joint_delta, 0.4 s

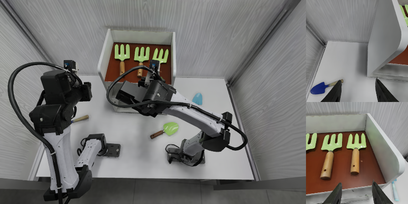R joints 74 82 101 -89 67 67, 216 -36 387, 92 -11 -38, -11 -99 1, 43. L joints 8 44 84 -76 2 1, 172 252 370, 81 10 -58, 12 -99 0, 49. Camera -183 -45 904, 49 2 -87, 7 -100 2

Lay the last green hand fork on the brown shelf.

R501490483494508509501 L500500500500500500501
